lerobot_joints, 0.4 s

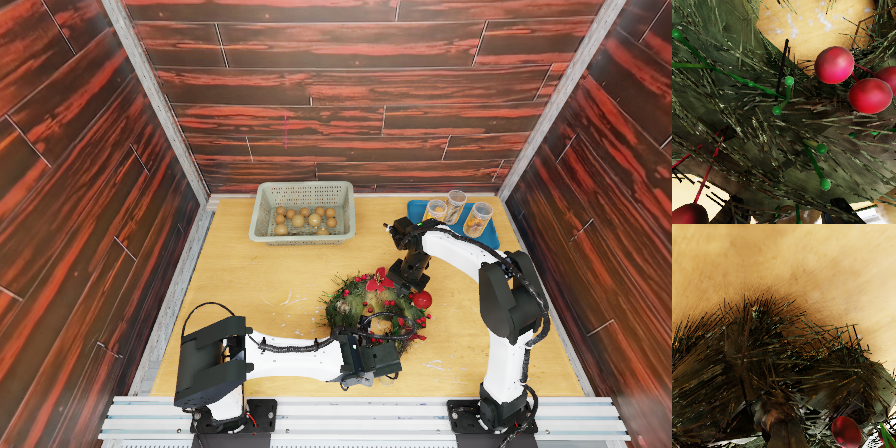R joints 25 113 85 -67 -14 63, 296 -121 67, -18 18 -97, -62 -79 -3, 0. L joints -79 95 56 -42 -18 -60, 111 15 51, 33 -9 -94, -30 -95 -1, 47. Camera -126 55 892, 64 1 -77, 0 -100 -1
{"right_j1.pos": 25.4, "right_j2.pos": 112.7, "right_j3.pos": 84.8, "right_j4.pos": -66.6, "right_j5.pos": -13.7, "right_j6.pos": 62.8, "right_grip.pos": 0, "left_j1.pos": -78.9, "left_j2.pos": 94.8, "left_j3.pos": 56.4, "left_j4.pos": -42.2, "left_j5.pos": -17.7, "left_j6.pos": -59.6, "left_grip.pos": 51}

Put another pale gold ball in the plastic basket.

{"right_j1.pos": 25.4, "right_j2.pos": 115.5, "right_j3.pos": 81.9, "right_j4.pos": -62.7, "right_j5.pos": -11.5, "right_j6.pos": 62.5, "right_grip.pos": 1, "left_j1.pos": -84.6, "left_j2.pos": 89.6, "left_j3.pos": 57.4, "left_j4.pos": -50.7, "left_j5.pos": -17.9, "left_j6.pos": -65.5, "left_grip.pos": 45}
